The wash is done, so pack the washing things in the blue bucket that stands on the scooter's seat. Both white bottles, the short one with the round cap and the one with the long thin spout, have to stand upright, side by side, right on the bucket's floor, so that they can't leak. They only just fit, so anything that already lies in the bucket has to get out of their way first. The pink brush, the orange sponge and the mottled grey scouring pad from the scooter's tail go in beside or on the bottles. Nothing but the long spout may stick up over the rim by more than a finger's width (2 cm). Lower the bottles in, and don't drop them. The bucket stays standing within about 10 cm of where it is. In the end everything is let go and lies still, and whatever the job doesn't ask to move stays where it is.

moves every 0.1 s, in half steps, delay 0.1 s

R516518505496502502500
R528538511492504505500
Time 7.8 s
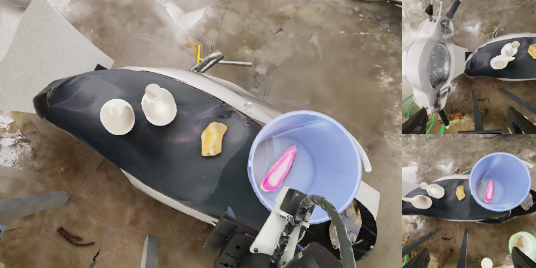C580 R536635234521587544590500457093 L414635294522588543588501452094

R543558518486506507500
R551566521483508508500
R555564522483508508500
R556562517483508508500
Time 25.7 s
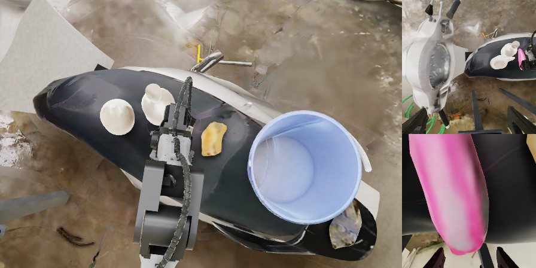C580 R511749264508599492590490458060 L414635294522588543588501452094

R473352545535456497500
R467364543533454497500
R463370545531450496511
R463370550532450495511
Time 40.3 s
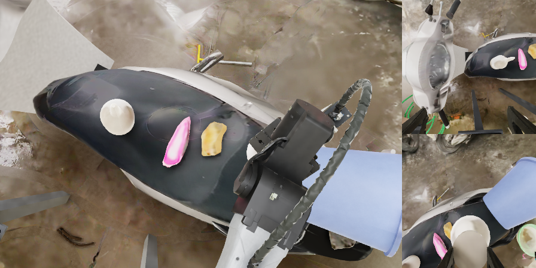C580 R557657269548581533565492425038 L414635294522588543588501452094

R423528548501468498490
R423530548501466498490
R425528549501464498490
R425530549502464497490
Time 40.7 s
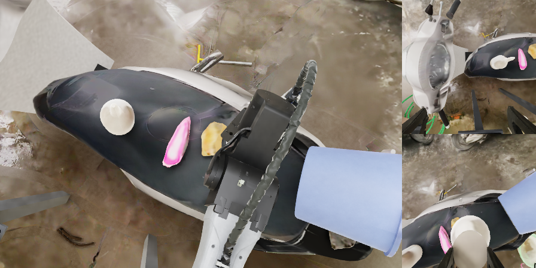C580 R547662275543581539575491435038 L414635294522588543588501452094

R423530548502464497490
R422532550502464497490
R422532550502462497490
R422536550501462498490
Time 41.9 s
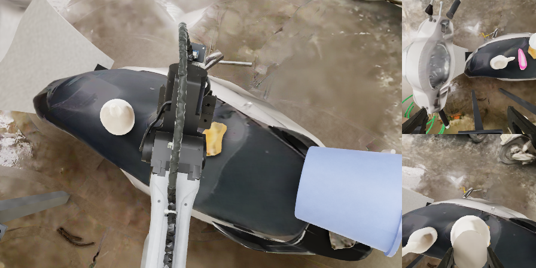C580 R514679297519581556598489484038 L414635294522588543588501452094

R425576542492468502490
R426578540492470502490
R427580539492470502490
R432582535493472500490
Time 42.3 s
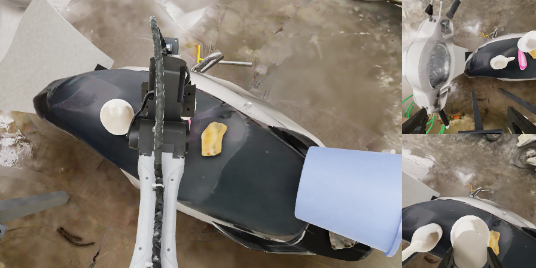C580 R505689301511583554599489498038 L414635294522588543588501452094

R438578533494474501490
R454556527497480501490
R463552521499486502490
R469550515499488502490
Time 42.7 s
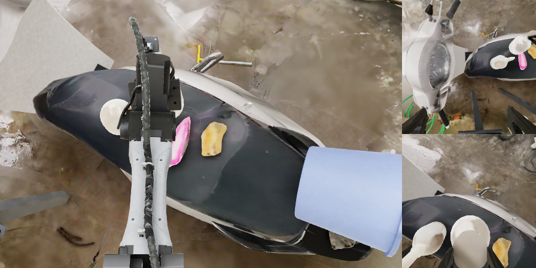C580 R499698304506584553599488507038 L414635294522588543588501452094

R474544511499492502490
R476554504496492502490
R479562496493494503490
R481566492492494502490
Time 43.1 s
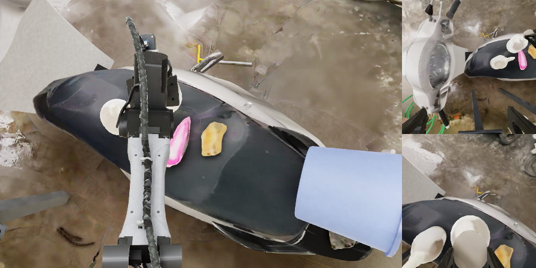C580 R498699307505582556599488508038 L414635294522588543588501452094

R482564488492494502490
R483560486491494503490
R482556488492494502490
R482556491492496502490
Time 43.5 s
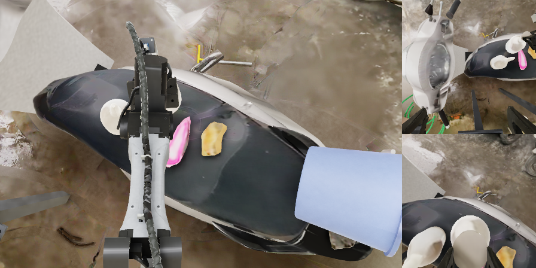C580 R498703307505583556599488509038 L414635294522588543588501452094

R485558490492496502490
R484562487491496503490
R485556486489496502490
R485550486491496503490
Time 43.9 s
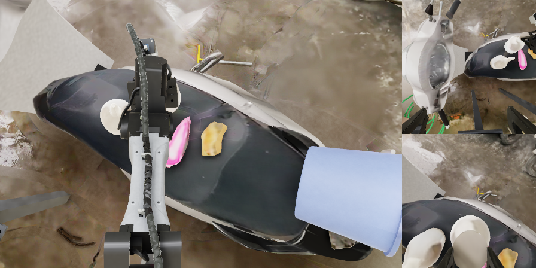C580 R498706307505582556599488509038 L414635294522588543588501452094

R485544486492496502490
R484542487492496502490
R485540486492496502490
R485540486492496502490
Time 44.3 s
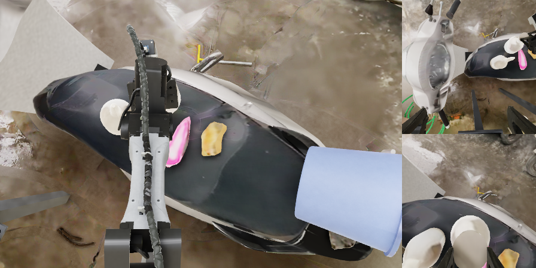C580 R498706307505582557599488509038 L414635294522588543588501452094

R485538486492496502490
R488528490492496502490
R492512495
R496498499
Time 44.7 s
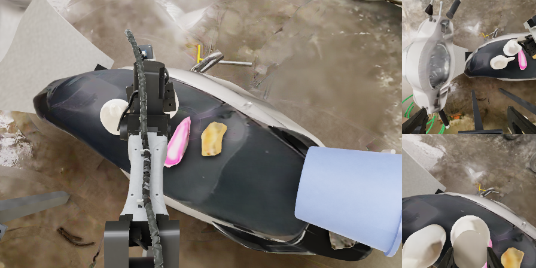C580 R496712305503585553599489511038 L414635294522588543588501452094

R500494500
R500494500
R500494500
R500494500
R500494500
R502494501
R501494503
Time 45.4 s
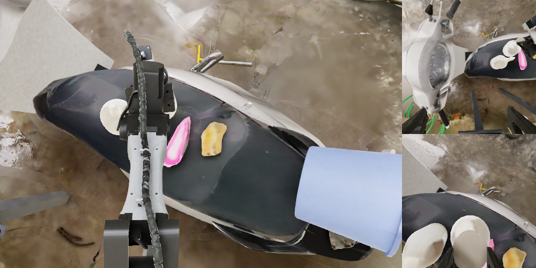C580 R496712305503585553599489511038 L414635294522588543588501452094

R501492503
R501492506
R501492506
R501512503
R500530500
R501536498501500498490
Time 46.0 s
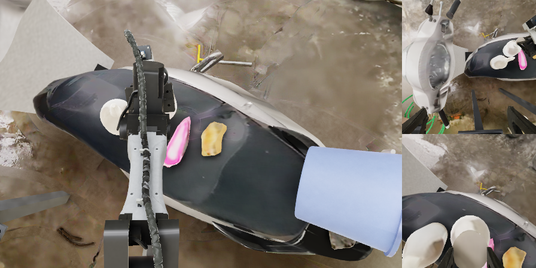C580 R496712305503585553599489511038 L414635294522588543588501452094

R499548497498498499490
R501560491
R500560488494498498490
R500556488
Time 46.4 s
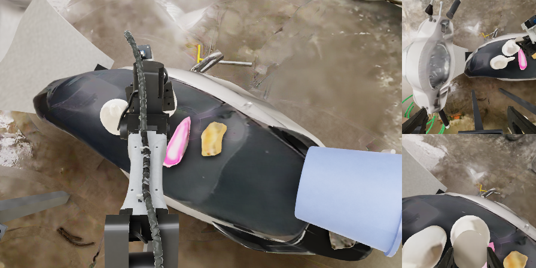C580 R496715306503584553599489512038 L414635294522588543588501452094

R502550489
R501546491
R501546491
R502548489
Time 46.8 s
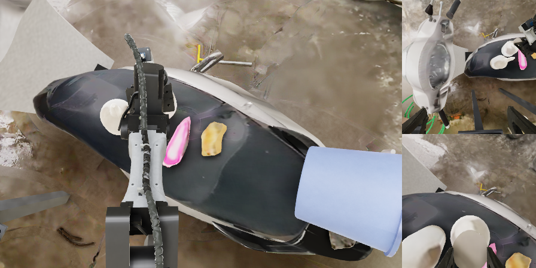C580 R496718306503584553599489512038 L414635294522588543588501452094

R503550488
R502544487
R503538485
R502534487
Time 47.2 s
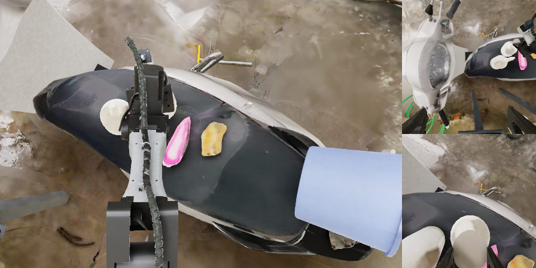C580 R496720306503585553599489512038 L414635294522588543588501452094

R503532488
R503530488
R502532487
R502528487
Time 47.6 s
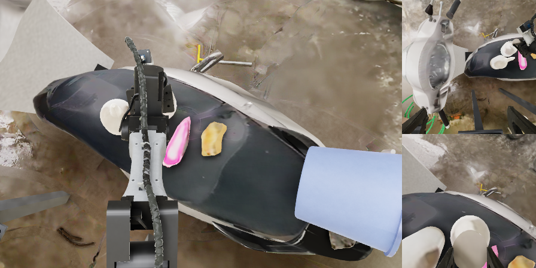C580 R496722306503584554599489512038 L414635294522588543588501452094

R502520489
R502508497
hold
hold
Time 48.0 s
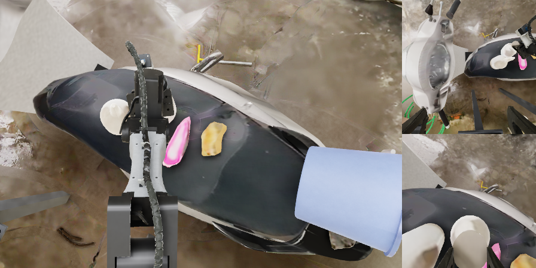C580 R496724304503585552599489513038 L414635294522588543588501452094

R502500501500500500526
R502500501500500500526
R500474493500500500523
R499452476
R518420454493500500500
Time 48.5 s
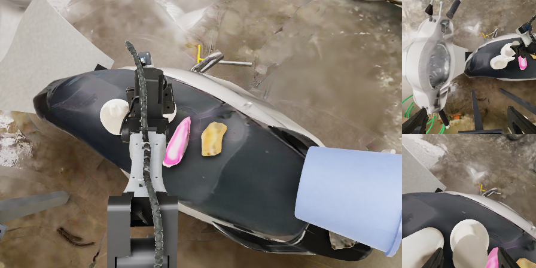C580 R496723306503584555599488513062 L414635294522588543588501452094

R536388437490500501500
R557392427488500500500
R577414419483502501500
R577454411477500502500
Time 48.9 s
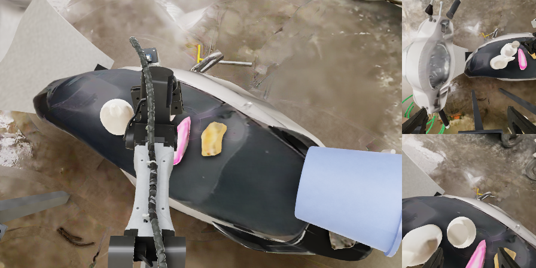C580 R504702303505580559598486510062 L414635294522588543588501452094

R564480408475498503500
R554486413476496504500
R551480418479498503500
R552472424483500504500
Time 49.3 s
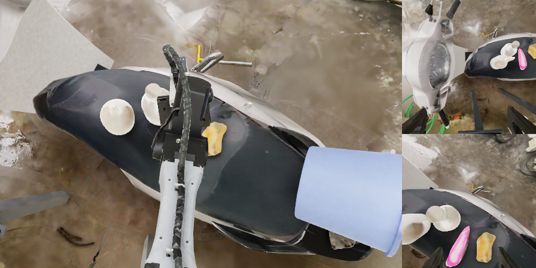C580 R516697294507583555598485510062 L414635294522588543588501452094

R553470425483502504500
R553474425485502505500
R555476426485502505500
R554474428488502504500
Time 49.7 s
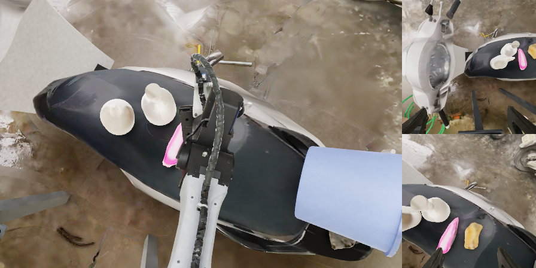C580 R528691288510584553599484506062 L414635294522588543588501452094

R553472429488502504500
R552468434491502503500
R551468436493502503500
R553464441496502502508
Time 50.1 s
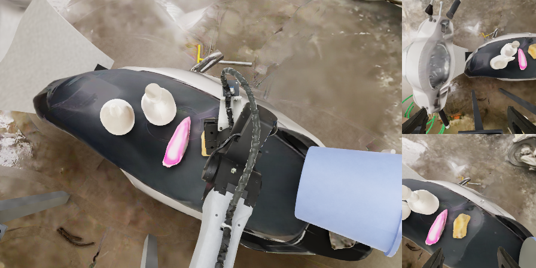C580 R540688280513585551599483502062 L414635294522588543588501452094

R553458444499502502508
R554456447499504502509
R554456447499504502505
R553458448500504500507
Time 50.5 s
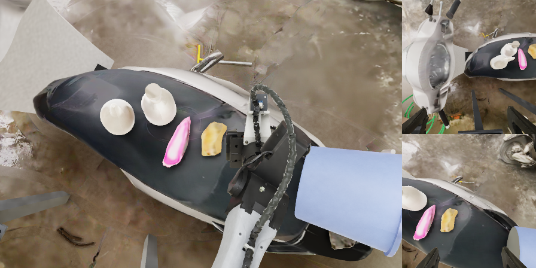C580 R551684274517583552598481498073 L414635294522588543588501452094

R551460447500504500505
R551460447500504500507
R552458450500504500505
R552458450500504500507
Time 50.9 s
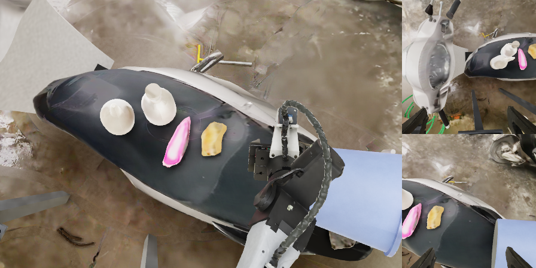C580 R563679268523582553597477493082 L414635294522588543588501452094

R550462452499504502500
R550468452496504502506
R550474452495504504500
R549484453494504506500
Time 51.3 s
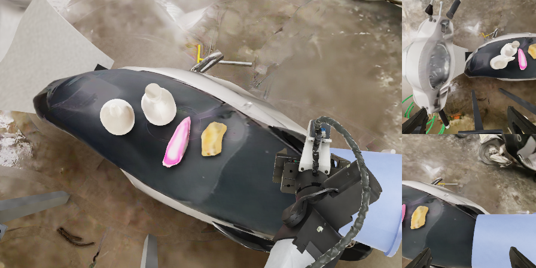C580 R578670261532578555595471486090 L414635294522588543588501452094

R549498453492504509500
R549506453490504512500
R549506453490504512500
R549504453490504512500
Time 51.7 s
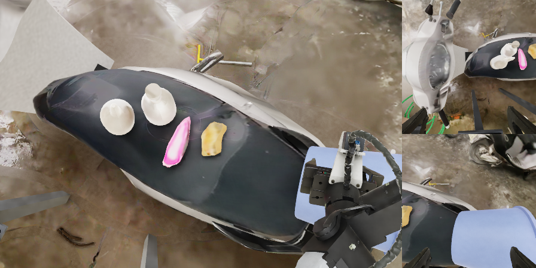C580 R590666256537577553593467482090 L414635294522588543588501452094

R549506453490504512500
R548510455490504515500
R548512455490504515500
R547518457491504518500
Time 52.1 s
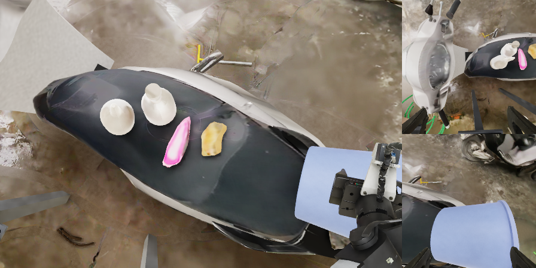C580 R603663250541576550591465479090 L414635294522588543588501452094

R549522458491504518500
R540528464492502519500
R532534466491502521500
R521540471491500521500
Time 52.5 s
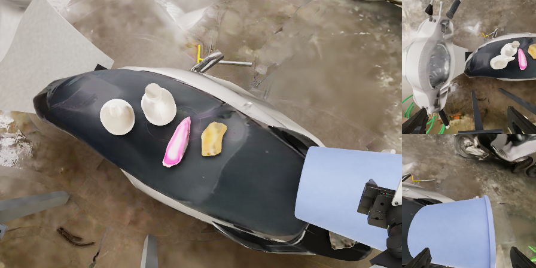C580 R615662246543577547590464476090 L414635294522588543588501452094

R518540476494500520500
R502538482494500520500
R498542484497500519500
R496542488495500518500
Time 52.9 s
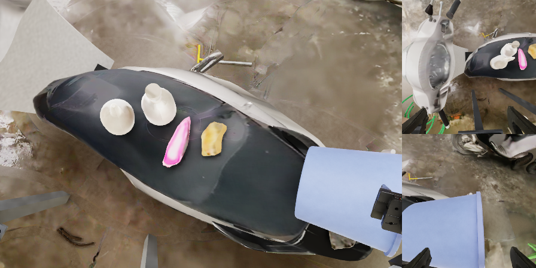C580 R622665243543578545590464475090 L414635294522588543588501452094

R500542488496500517500
R498538489496500517500
R493538488498500518500
R490536489498498518500
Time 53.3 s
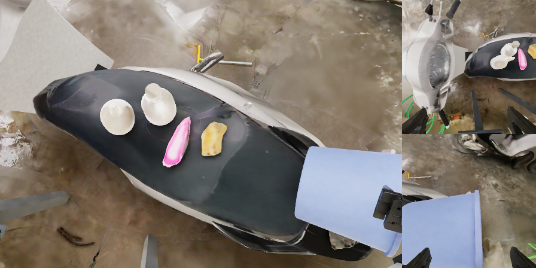C580 R624667243543578545590464475090 L414635294522588543588501452094

R492536490498498518500
R492538490498498518500
R491542492498500518500
R487540491498500518500
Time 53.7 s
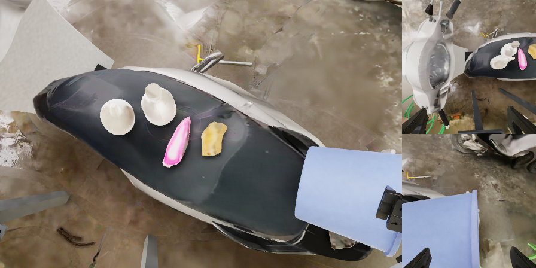C580 R627669242543578545590465476090 L414635294522588543588501452094

R484534492496500517500
R484528492497500515500
R484526492497500515500
R484526492497500515500
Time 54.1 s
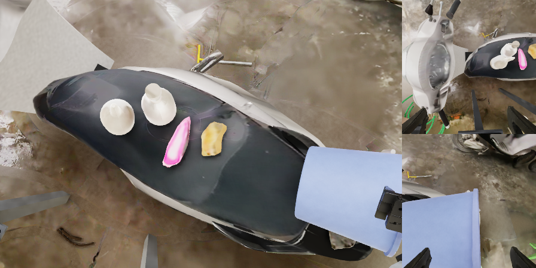C580 R627670242542579545591465476090 L414635294522588543588501452094

R484526492497500515500
R484526492497500515500
R484520495500500512500
R488510497500500507500
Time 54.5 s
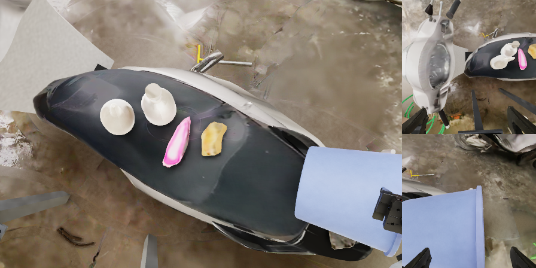C580 R626672241539581544592469476090 L414635294522588543588501452094

R493502500
R494502501
hold
hold
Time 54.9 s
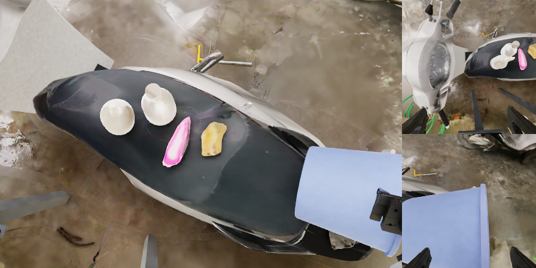C580 R625673241537582544593471476090 L414635294522588543588501452094

hold
R502510501
R506520502502500501500
R511528505503500502500
R517530506507500504500
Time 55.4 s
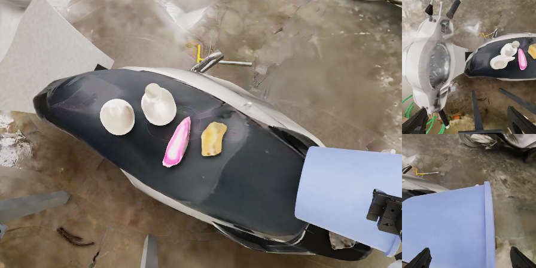C580 R624676241535583544593473477090 L414635294522588543588501452094

R519540508509500508500
R519546508508500513500
R516532508510500511500
R511518509511500509500
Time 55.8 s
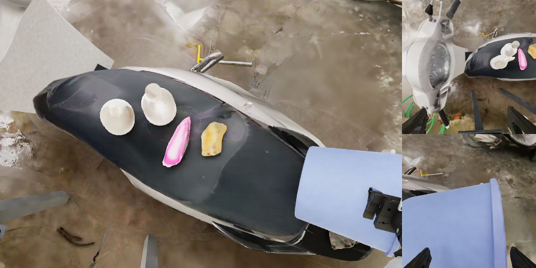C580 R626683242530583546595479476090 L414635294522588543588501452094

R503510507509500508500
R502510508509500508500
R500512507507502507500
R498516506506502509500
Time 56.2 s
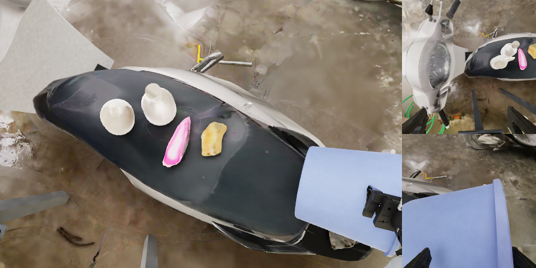C580 R626685243527583550596483476090 L414635294522588543588501452094

R496516507506502506500
R491518506504502505500
R487516506
R487496508500502500500
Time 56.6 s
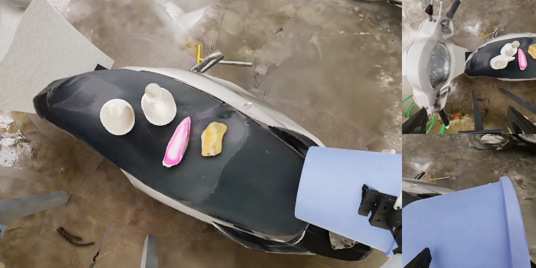C580 R624689243523583551596488476090 L414635294522588543588501452094

R485476509499502497495
R482474505497502498495
R477472506497502498492
R474472507494502498493
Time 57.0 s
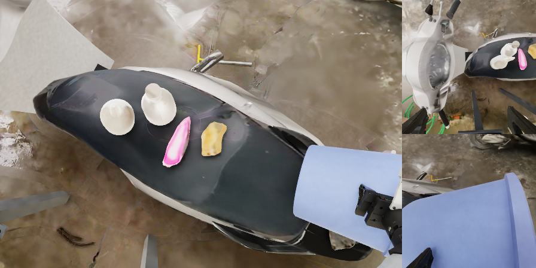C580 R623689243523583551596489475086 L414635294522588543588501452094

R470472509494502498492
R472472510492502497494
R470472509492502497492
R471472508495502497494
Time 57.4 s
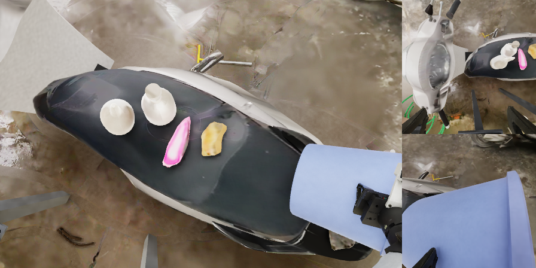C580 R619688244522584550596490475074 L414635294522588543588501452094

R470472506493502496493
R473472504493502496500
R483472504494502494500
R485472505494502494500
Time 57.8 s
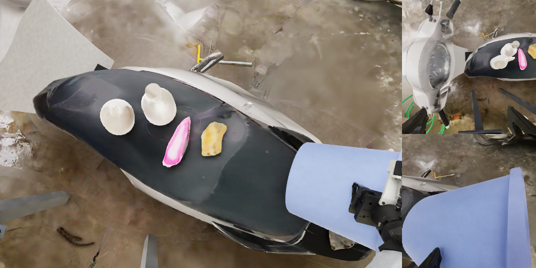C580 R615687245521585548596490476068 L414635294522588543588501452094

R483470504494504494500
R483470504494504494500
R481468507495502492495
R481464507495502492495
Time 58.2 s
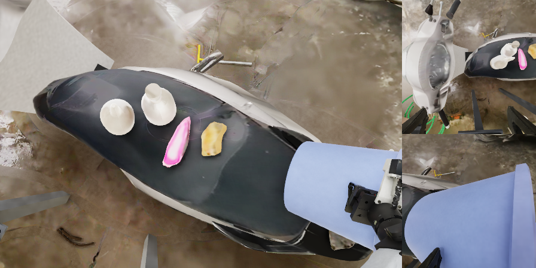C580 R613688245521586546596490475067 L414635294522588543588501452094

R487464506497502491495
R492466505497502491500
R498466503498502492500
R501466503499502490500
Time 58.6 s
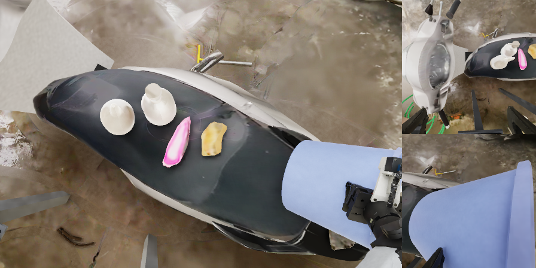C580 R611687245520587545596490475062 L414635294522588543588501452094

R501466503499502490500
R501466503499502490500
R502468504501502491500
R501476506502500494500
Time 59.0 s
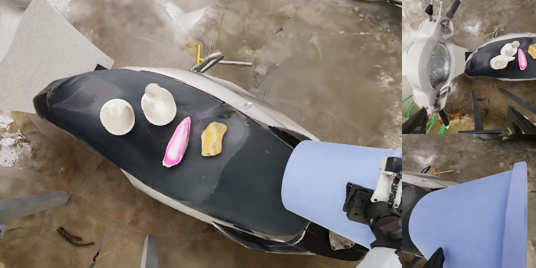C580 R611685245523587544596487475061 L414635294522588543588501452094

R501490506
hold
hold
hold
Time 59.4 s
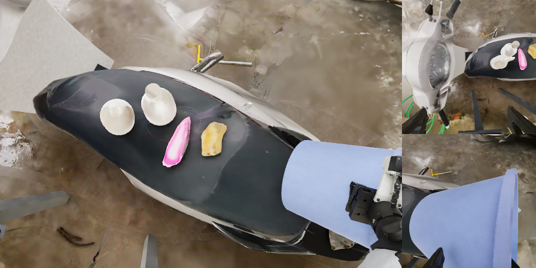C580 R611683246524586544596486475061 L414635294522588543588501452094

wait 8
R494502506498502499500
R487502508
R477502509496506499495
R471504505493510500495
R468496501491516499493
R472488496491520496495
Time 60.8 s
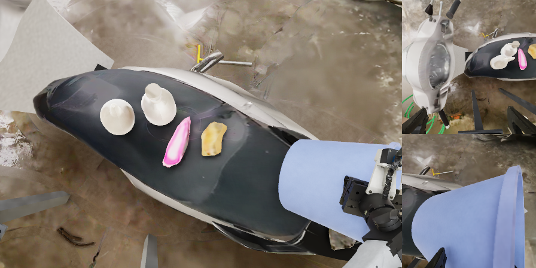C580 R607685249524587542596487474055 L414635294522588543588501452094

R476484494492520495495
R478486493490520493500
R479490491490516493500
R480492494490514493500
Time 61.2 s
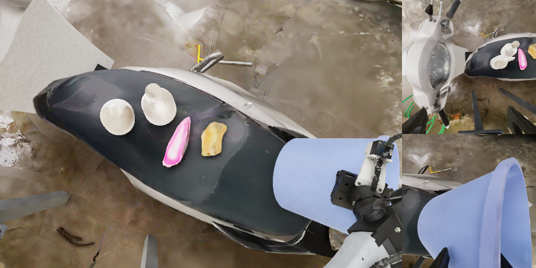C580 R603685251527589538594485469050 L414635294522588543588501452094

R478494493488512492500
R480494494488510492500
R478494493488510492500
R478494493488510492500
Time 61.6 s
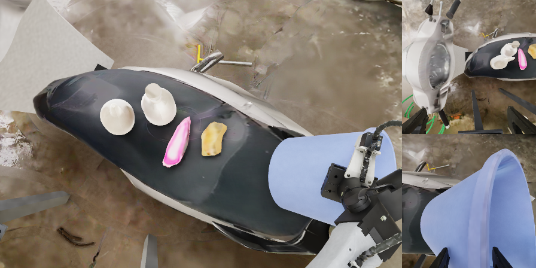C580 R598685254529590533593482468050 L414635294522588543588501452094

R479494489488510492495
R482496488488510492495
R492494483491510492500
R497494479489512491500
